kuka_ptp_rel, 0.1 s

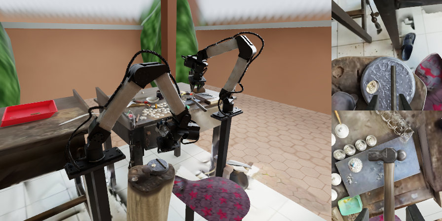R joints 19 70 50 -55 12 38, 238 -355 108, 30 -11 -95, -35 -94 0, 40. L joints -105 130 68 -45 -33 -102, 8 90 -74, 58 9 -81, -8 -98 -16, 22. Camera -670 569 452, 75 -56 -36, -60 -80 0

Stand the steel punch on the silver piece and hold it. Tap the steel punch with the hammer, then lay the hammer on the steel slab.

R: GRIP(40.9)
L: PTP_REL {A1 -0.03, A2 -0.08, A3 0.05, A4 -0.08, A5 -0.01, A6 -0.15}
L: GRIP(23.1)
